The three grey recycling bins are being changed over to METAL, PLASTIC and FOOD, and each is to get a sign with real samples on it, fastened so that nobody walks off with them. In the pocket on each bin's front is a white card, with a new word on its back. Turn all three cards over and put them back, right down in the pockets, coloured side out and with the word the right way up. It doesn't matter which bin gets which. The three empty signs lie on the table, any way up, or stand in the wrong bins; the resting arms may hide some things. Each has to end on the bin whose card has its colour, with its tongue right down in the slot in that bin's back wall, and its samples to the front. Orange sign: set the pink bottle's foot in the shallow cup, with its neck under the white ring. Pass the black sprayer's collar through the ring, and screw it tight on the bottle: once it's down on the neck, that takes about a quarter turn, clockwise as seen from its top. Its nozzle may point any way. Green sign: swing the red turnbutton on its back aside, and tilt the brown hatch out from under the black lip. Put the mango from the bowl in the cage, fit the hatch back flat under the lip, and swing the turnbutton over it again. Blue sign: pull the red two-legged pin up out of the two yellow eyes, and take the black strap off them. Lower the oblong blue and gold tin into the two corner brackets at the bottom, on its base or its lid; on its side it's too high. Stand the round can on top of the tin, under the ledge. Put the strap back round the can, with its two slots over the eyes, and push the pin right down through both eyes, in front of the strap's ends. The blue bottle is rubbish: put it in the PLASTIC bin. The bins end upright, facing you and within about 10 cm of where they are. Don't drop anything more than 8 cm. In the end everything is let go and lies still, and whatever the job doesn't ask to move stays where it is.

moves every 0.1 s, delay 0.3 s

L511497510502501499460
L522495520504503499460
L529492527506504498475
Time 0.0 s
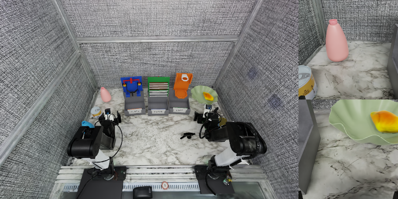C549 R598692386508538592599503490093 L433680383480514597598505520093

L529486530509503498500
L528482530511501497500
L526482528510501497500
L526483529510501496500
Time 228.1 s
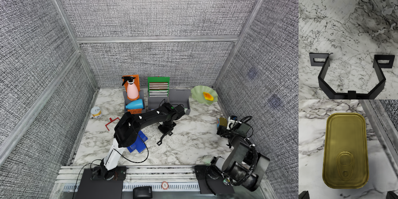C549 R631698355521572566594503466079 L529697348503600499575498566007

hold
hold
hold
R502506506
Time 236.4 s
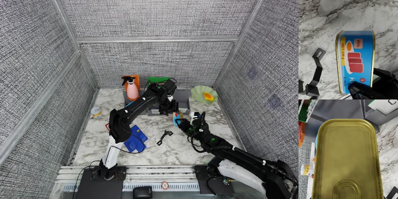C549 R547674357449541576555583492053 L543665364549587497586451488069

R492477506509502509490 L502497500
R494478505509502508490 L499498499
R498479506509503507490 L498499498
R499479505509503506490 L498499497
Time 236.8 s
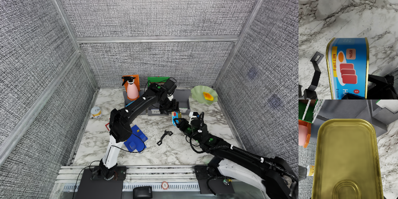C549 R545673357448538576553585493053 L544664366552586498585449487069

R500480505508503505490 L498499498
R501482505508502505490 L498498498
R501482505508502505490 L499496498
R501483504507502505490 L499496499
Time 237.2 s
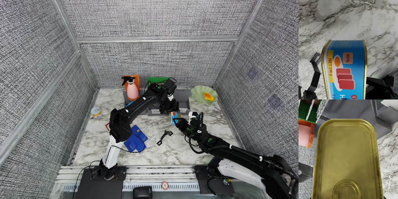C549 R544672358448537577551586494053 L544665365551586497585449487069

R501485504506501504490 L499495499
R501488503504501503490 L499496499
R500492501503500502490 L500497499
R500497500
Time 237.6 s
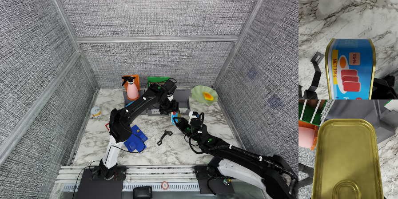C549 R544670358448532579549587497053 L544665365551586498585449487069

hold
R500502500
R500503499 L500502501
R500502499
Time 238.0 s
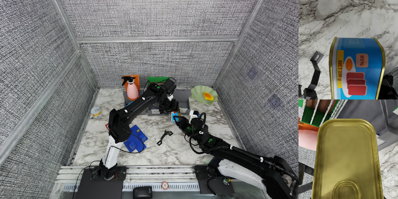C549 R544667359447528580547588499053 L543664365552586498585448487069

R500502499
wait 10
L505507500
L509512500
L511516501
L509517501
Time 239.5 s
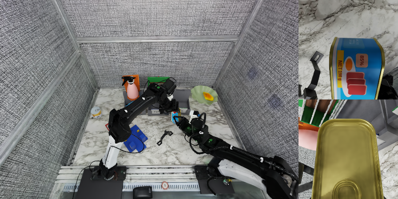C549 R544667358447529580547588499053 L543664365552586498585448488069

L509520500
L508520500
L508519501500501502500
L508519501
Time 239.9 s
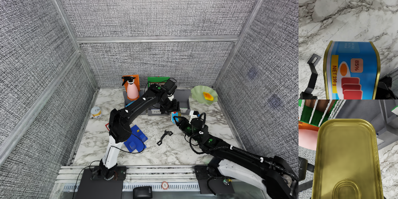C549 R544668358447529580547588499053 L546665365553585499584448487069

L508519501
L508518501
L506516500
L504514500
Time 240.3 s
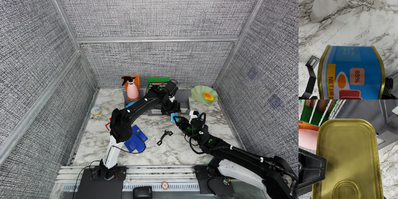C549 R544668358447529580547588499053 L547668366553585498584448487069

L503513500
L502512500
L502512500
L502511499
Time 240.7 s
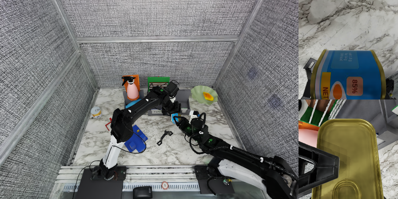C549 R544668358447529580547588499053 L548669366553585499584448486069

L501507499
L500502500
hold
hold
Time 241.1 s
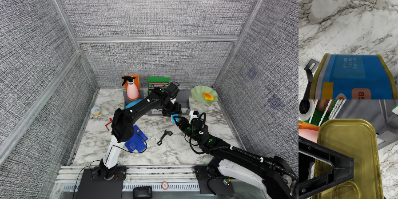C549 R544668358447529580547588499053 L549672366551586498585449487069

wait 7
L500499500500500500460
L500498499500500500460
L500499500500500500460
L500499500500500500460
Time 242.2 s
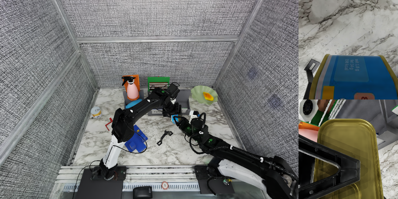C549 R544668358447529580547588499053 L549672365551586498585449487050

L500499500500500500460
L500499500500500500460
hold
hold
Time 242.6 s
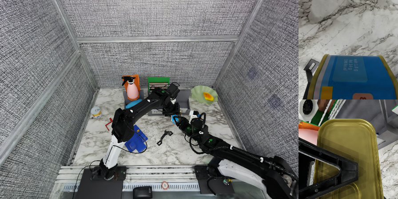C549 R544668358447529580547588499053 L549672365551586498585449487048

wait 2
R500500501500501500526
R500500501500500500526
R500501501500501500523
R501502501
R501502501 L501499498
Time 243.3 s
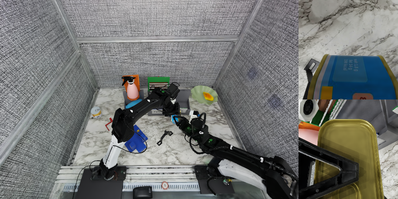C549 R544667358446528580547588500076 L548672366551586498585450487048

R502502502 L502499498
R502502502 L502499499
R509498489 L501499499
R517494477498501500500 L501499498
R518495476 L501499498
R513509483490498497500 L501499498
R503517491484494497500 L498502502
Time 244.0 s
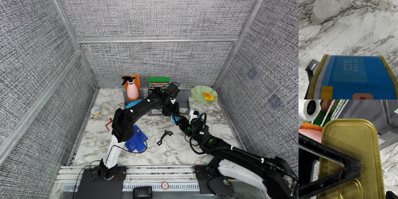C549 R545664356446525580545589502077 L548672366551586499586450488048

R494520496478489498500 L497502504502499501490
R488523497474486499500 L499501503
R487524497474485499500 L485503496502504503490
R487524494475485500500 L473506487501509505490
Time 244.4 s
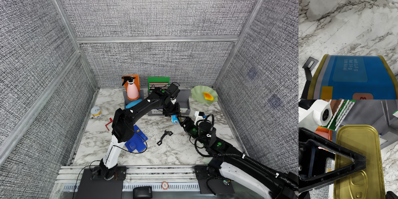C549 R549661354445529578545590498078 L549672366551586498585449487048

R488519493477486501500 L462505480502513507490
R489511496480489502500 L455494477503515507490
R492504501483492503500 L452487475504517507490
R494501504484493503500 L452488472504518508490
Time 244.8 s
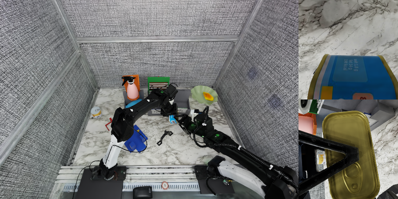C549 R544669355436548560548586482078 L543679367546589498588454485048

R493505500483491503500 L451494472503518509490
R490515491478487502500 L452495482505516508490
R490520486477486501500 L451495488506514507490
R490519484476486501500 L449494490507514507490
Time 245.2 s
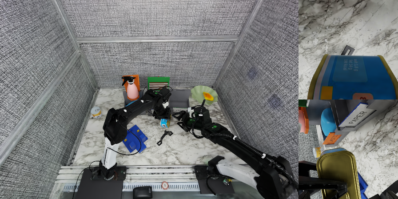C549 R543668361432553551546585473078 L528680357535593491588464468048

R490518483477485501500 L449494489507514507490
R490517483476485502500 L450495488507514507490
R491516483476486502500 L450496488506514508490
R491516481476486502500 L450498488506514509490
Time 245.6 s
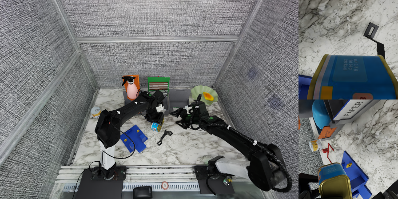C549 R540671363428559536548580464078 L514682354526596491585473454048

R491514481476486502500 L450498488506514509490
R491514481474486503500 L449499487506514509490
R492514481472486503500 L448499487506514510490
R494512479474487503500 L455498489505512509490
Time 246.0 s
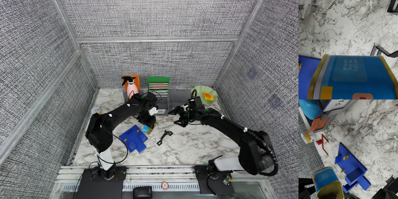C549 R537673365426563522551575458078 L502683350518598492580481443048

R493512478472486504500 L459499490504511508490
R492511477470485504500 L461500490504510508490
R491510478467485505500 L461502490504510508490
R492509476466486504500 L465501491504509507490
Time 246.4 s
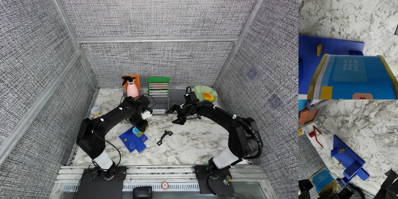C549 R535677368424565505555568451078 L489685346509599494573489433048

R495505473470489504500 L473499494503506505490
R499500471476492504500 L483503496503504504490
R501496470481496504500 L489507497502502503490
R501494473484498504500 L492509497
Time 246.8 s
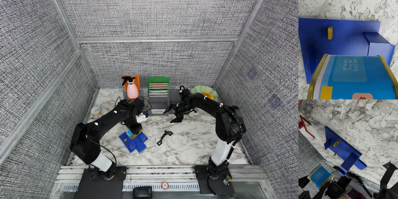C549 R531682371425564484561558446078 L479687343503600496567495426048

R501494478486499504500 L494504498
R501495479486499504500 L496502500
R501496481487499503500 L497503500
R501498484489500502500 L496505499
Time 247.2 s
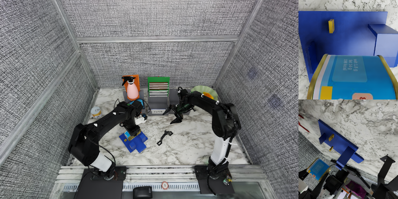C549 R531681368424561477562556445078 L478690342501600496565496424048

R501500488491500501500 L496506498
R501501492494500500500 L496505498
R501503495496500499500 L496503499
R501503497 L496500499
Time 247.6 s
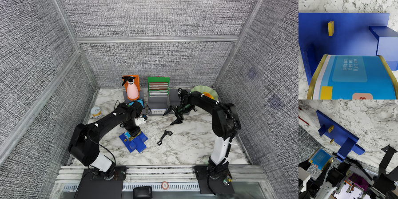C549 R531680365423557473561554442078 L478692342501600496565496424048

R501502499 L496499499
L496498498
L495498498
L495498497
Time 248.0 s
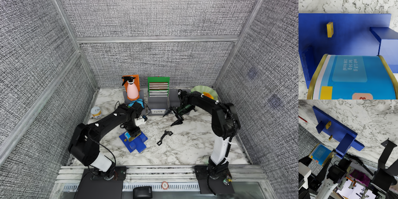C549 R531681364423557471561552440078 L478693343501600497565497424048

L496498497
L497498498
L497498498
L498499498
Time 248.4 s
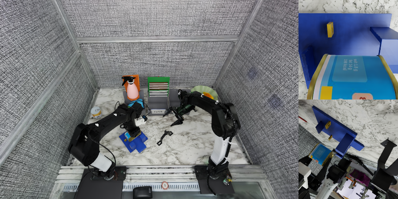C549 R531681363423557471561552440078 L477694343501600497565497424048

L499500498
hold
hold
hold
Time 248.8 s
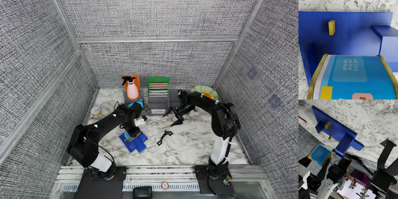C549 R531681363423557471561552440078 L477693342501600497566498425048

hold
L500503500
L500506500
L499509500
L501509502500500500490
L502509504
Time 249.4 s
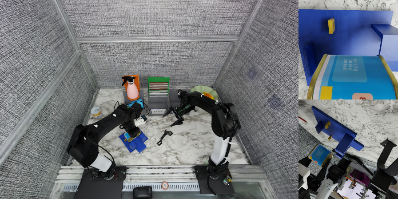C549 R531681364423557471561552440078 L476694341500600496566497425048

L503510504
L503512503
L503512502
L504510503
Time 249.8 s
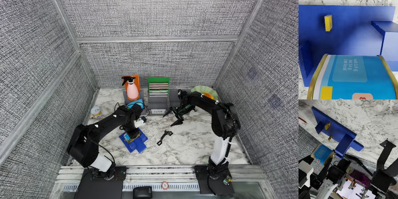C549 R531681364423557471561552440078 L476696341500600496566497425048

L504510503
L505511502
L504510502
L505511501
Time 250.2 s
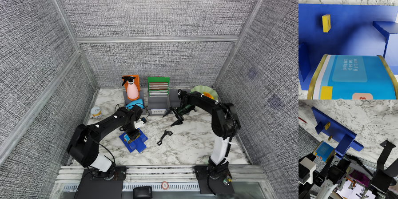C549 R531681364423557471561552440078 L476698341500600496567497425048

L505511502
L505511501
L504512502
L504513502
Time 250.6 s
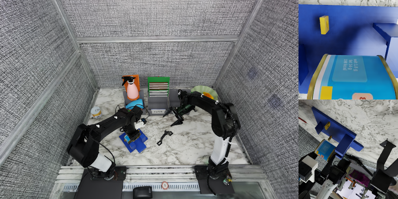C549 R531681364423557471561552440078 L476700340500600497567498425048

L503511502
L503512502
L504512503
L504511502
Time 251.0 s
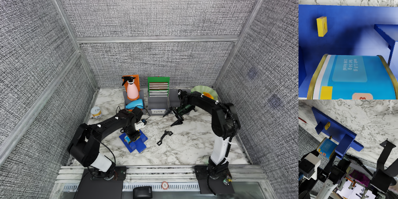C549 R531681364423557471561552440078 L476702340500600497567498426048

L504512502
L504512502
L503511502
L503512502
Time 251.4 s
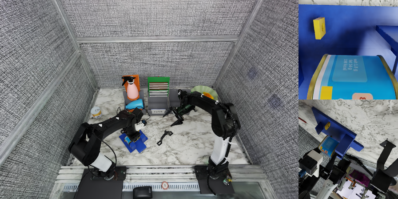C549 R531681364423557471561552440078 L477704340500600497567498426048

L503512502
L503511502
L503511502
L503511502
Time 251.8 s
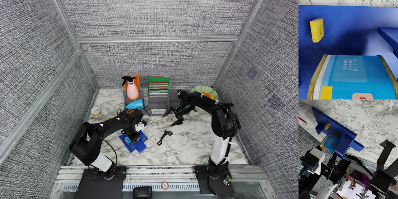C549 R531681364423557471561552440078 L477706340500600497567498426048

L503512501
L502512501
L502512500
L502512500
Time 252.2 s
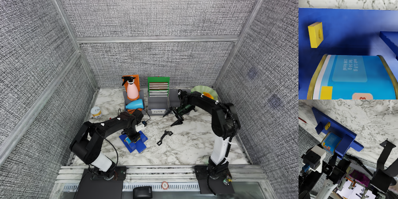C549 R531681364423557471561552440078 L477708341500600498567498426048

L502510500
L501508499
L501507499
L500500500500500500490
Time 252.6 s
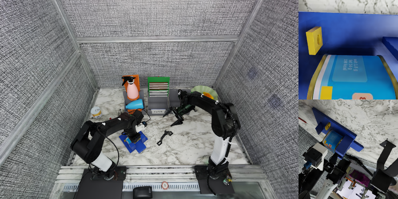C549 R531681364423557471561552440078 L477710341500600498567498426048

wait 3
L501500499500502500490
L502500499500504501490
L503500498500506501490
L503500498500507502490
L503500498499508502490
L504500498499509502490
L504500499499507501490
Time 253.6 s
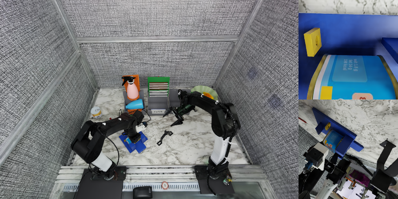C549 R531681364423557471561552440078 L477710341499600499565500424048

L505500500499505501490
L505500501498503501490
L506500502498503501490
L507500503
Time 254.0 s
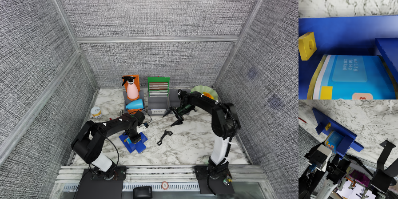C549 R531681364423557471561552440078 L478710340498600499561501421048

L509499504
L509499502500500499490
L509499499500498499490
L509499498500496498490
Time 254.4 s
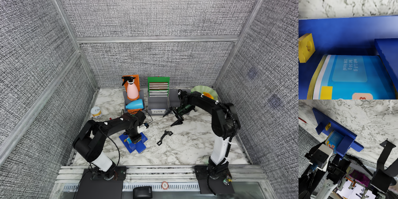C549 R531681364423557471561552440078 L478710340496600498561501420048

L508499497500494498490
L507499496500494498490
L507500495499495498490
L506499494499497497490
